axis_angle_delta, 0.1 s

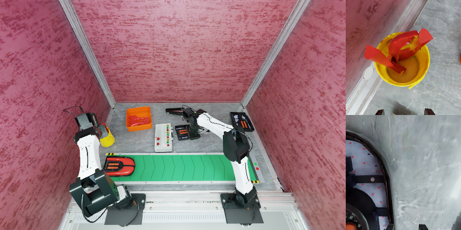R 365 -73 67, 5 -1 -100, -98 -20 -5, 21. L 312 480 204, 53 31 -79, 50 -87 0, 36. Camera -120 67 892, 64 -1 -77, -1 -100 1

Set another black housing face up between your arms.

right position: 0.9 1.1 1.2; rotation: 0.96 -0.09 0.25 14.6; gripper: 2.2
left position: 0.0 0.0 0.0; gripper: 3.4
